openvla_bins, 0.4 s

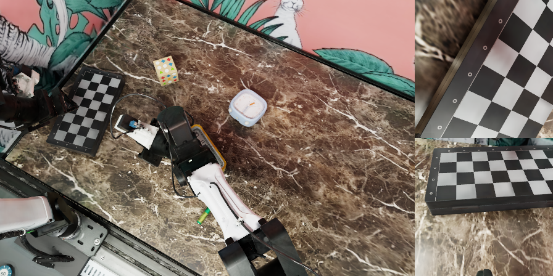R -186 -2 716, -82 -17 55, 37 -89 27, 0. L -383 -62 730, 27 1 96, 89 -38 -24, 95. Camera 753, 0 -33 -94

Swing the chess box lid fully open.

101 127 144 127 126 124 0 128 128 128 128 128 128 255
